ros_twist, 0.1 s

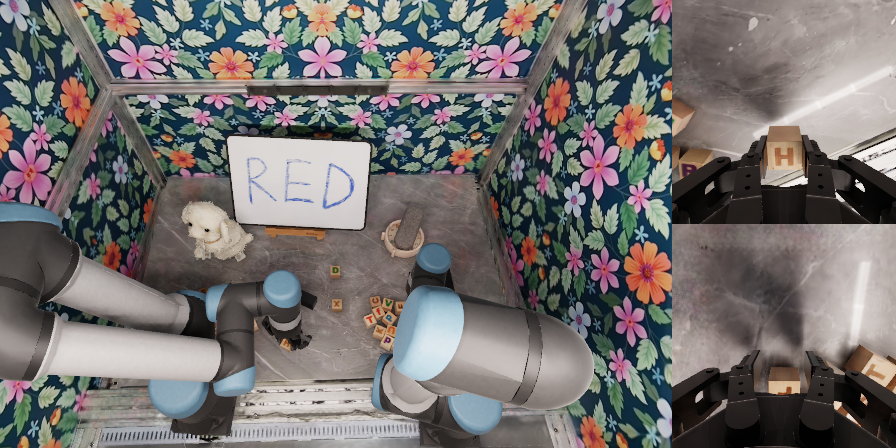R 287 -231 35, 0 0 -100, -100 -9 0, 40. L 148 111 76, -11 4 -99, -38 -92 1, 28. Camera -152 -16 1115, 55 1 -84, 5 -100 2

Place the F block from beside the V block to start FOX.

right_twist: {linear: {x: -0.002, y: 0.025, z: 0.003}, angular: {x: 0.00, y: 0.00, z: 0.00}}
right_gripper: {position: 0.040}
left_twist: {linear: {x: 0.018, y: -0.012, z: -0.108}, angular: {x: 0.03, y: 0.08, z: 1.02}}
left_gripper: {position: 0.000}
